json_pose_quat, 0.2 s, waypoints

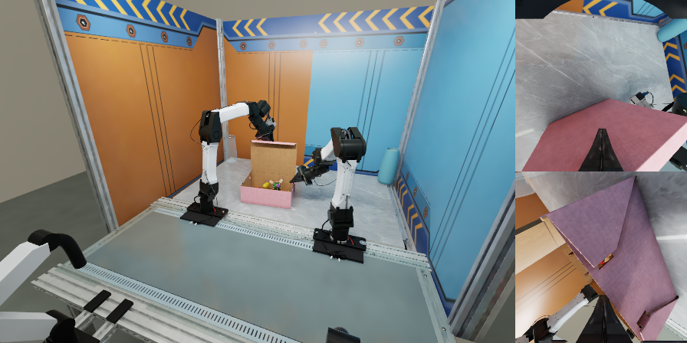R 259 -47 107, -3 83 -56, -45 -51 -73, 0. L 368 97 272, 39 -44 -80, -22 -90 39, 0. Camera -828 -270 634, 86 33 -39, 36 -93 0
{"right": {"position": [0.259, -0.047, 0.107], "rotation": [0.454, -0.860, 0.198, 0.123], "gripper": 0.000}, "left": {"position": [0.368, 0.097, 0.272], "rotation": [0.220, 0.948, -0.063, 0.223], "gripper": 0.000}}

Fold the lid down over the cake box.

{"right": {"position": [0.251, -0.058, 0.080], "rotation": [0.410, -0.871, 0.231, 0.139]}, "left": {"position": [0.310, 0.103, 0.251], "rotation": [0.211, 0.961, -0.044, 0.170]}}
